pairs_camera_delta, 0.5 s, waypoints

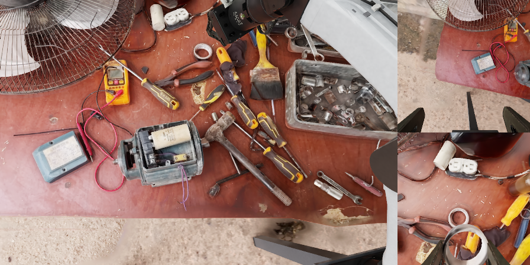R 43 -226 556, -40 -13 91, 77 -58 26, 45. L -324 45 232, -18 -15 97, 98 -15 16, 92. Camera 573, 10 -30 -95

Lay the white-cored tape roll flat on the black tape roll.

R: position x=-25 y=+7 z=+43 rotation rx=-1.0 ry=+0.9 rz=+4.4 grip=-5 | L: position x=+0 y=+0 z=+0 rotation rx=+0.0 ry=+0.0 rz=+0.1
